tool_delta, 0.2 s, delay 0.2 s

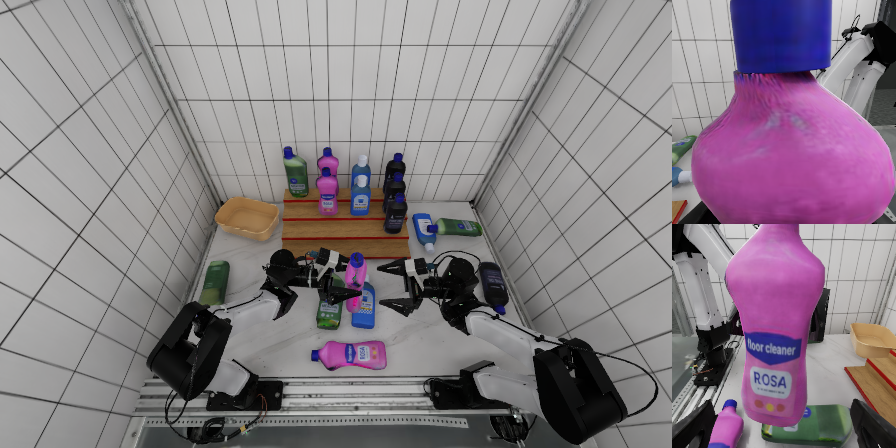R 122 648 335, -100 0 5, 5 0 100, 92. L 48 614 332, 99 -9 -10, -10 -2 -99, 71. Camera 889, 0 76 64, 100 1 0

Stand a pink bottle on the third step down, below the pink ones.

R499500500500500501501 L504493500505502502481
